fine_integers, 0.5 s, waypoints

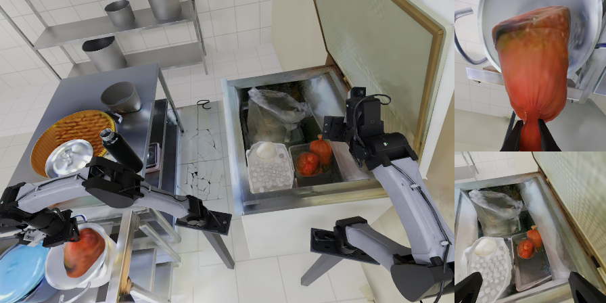R 273 -191 656, 82 2 -57, 3 -100 1, 92. L -177 611 508, -7 1 -100, 87 48 -5, 16. Camera -261 -17 1222, 55 23 -80, 22 -97 -13
27331,-19097,65590,-27743,-401,-14618,9200,-17673,61100,50760,-15700,-26524,440,1643

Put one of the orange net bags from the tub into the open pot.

27334,-19106,65602,-27741,-395,-14626,9200,-18951,63740,41374,-15813,-26980,940,0
